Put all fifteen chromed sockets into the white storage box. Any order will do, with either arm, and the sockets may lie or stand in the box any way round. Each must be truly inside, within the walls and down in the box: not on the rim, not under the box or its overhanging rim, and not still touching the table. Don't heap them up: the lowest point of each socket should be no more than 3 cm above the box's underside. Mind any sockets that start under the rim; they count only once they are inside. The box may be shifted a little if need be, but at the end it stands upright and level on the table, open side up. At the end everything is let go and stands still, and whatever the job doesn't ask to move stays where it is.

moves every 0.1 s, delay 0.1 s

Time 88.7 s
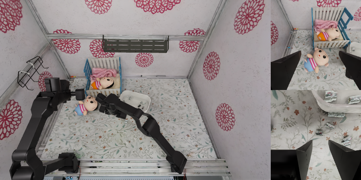C550 R464704361499597523595508471035 L408648368501563578600499500086

hold
hold
hold
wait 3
R500506502
R499512503
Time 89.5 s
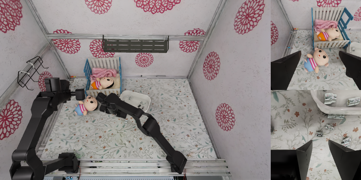C550 R464704361498597523596508472035 L408648368501563578600499500086

R500515503
R500511503
R500511503
R499513503
R500515504
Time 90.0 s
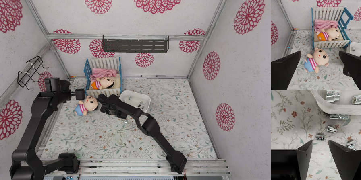C550 R464710362499597523596508472035 L408648368501563578600499500086

R500516503
R500512503
R500510502
R500506501500500500464
R500503500500500500464
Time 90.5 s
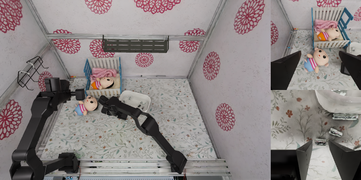C550 R464716364498597523596508472021 L408648368501563578600499500086

R500501500500500500479
R500500499500500500482
R500495498500500500482
R500489496500500500482
R500485496
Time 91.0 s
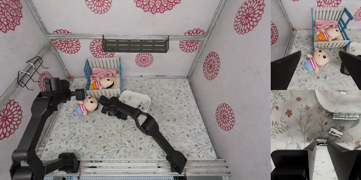C550 R464715363499597523596508472018 L408648368501563578600499500086

R501484496
R501485497
R500489498
R500488498
R500486496
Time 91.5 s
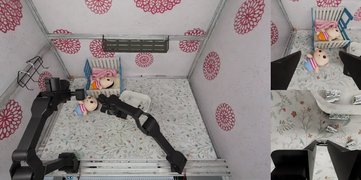C550 R464708362499597523596508472018 L408648368501563578600499500086

R500484496
R500485496
R500484497
R501489498
R500495499
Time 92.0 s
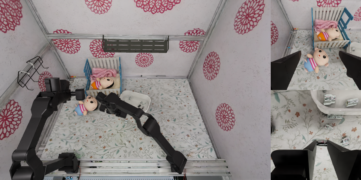C550 R464701360498597523596508472018 L408648368501563578600499500086

R500498499
hold
hold
hold
R501497509501502503490
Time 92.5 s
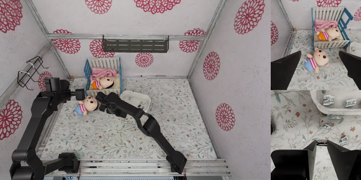C550 R464701360499597523596508472018 L408648368501563578600499500086

R506490533503508511490
R515481561506516520490
R526471580509521526490
R535465583511520527490
R537466570511517523490
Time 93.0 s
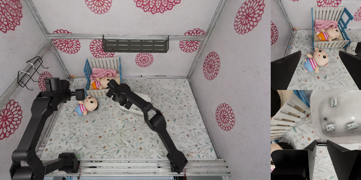C550 R473691389476589538577542452018 L408648368501563578600499500086

R528476545508511514490
R511490517504504505490
R501499502
R499501499
hold
